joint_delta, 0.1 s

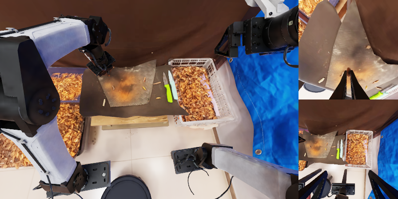R joints -12 76 99 -84 -7 -12, 274 -269 331, 49 2 -87, 3 -100 -1, 95. L joints -14 123 97 -59 1 -53, 421 126 65, 9 -3 -100, 62 -78 8, 10. Camera 60 8 549, 39 -12 -91, -14 -99 7

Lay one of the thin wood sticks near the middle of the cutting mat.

L469443474505494718490
